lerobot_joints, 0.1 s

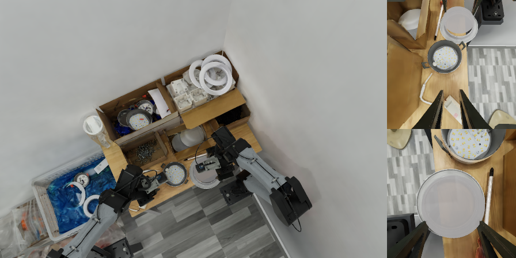R joints 10 55 23 -51 -23 -74, 124 -223 30, 5 39 -92, 100 -9 2, 87. L joints -53 81 47 -28 20 32, 150 16 86, 0 -55 -83, -100 0 1, 29. Camera -43 -59 1278, 27 -13 -96, -45 -89 -1
{"right_j1.pos": 9.6, "right_j2.pos": 55.0, "right_j3.pos": 23.3, "right_j4.pos": -51.2, "right_j5.pos": -22.5, "right_j6.pos": -74.0, "right_grip.pos": 94, "left_j1.pos": -53.3, "left_j2.pos": 81.2, "left_j3.pos": 47.1, "left_j4.pos": -28.0, "left_j5.pos": 19.5, "left_j6.pos": 31.6, "left_grip.pos": 32}

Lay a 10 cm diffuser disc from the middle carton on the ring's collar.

{"right_j1.pos": 9.2, "right_j2.pos": 55.5, "right_j3.pos": 22.2, "right_j4.pos": -51.2, "right_j5.pos": -23.1, "right_j6.pos": -74.9, "right_grip.pos": 91, "left_j1.pos": -53.3, "left_j2.pos": 81.2, "left_j3.pos": 47.2, "left_j4.pos": -28.0, "left_j5.pos": 19.5, "left_j6.pos": 31.6, "left_grip.pos": 33}
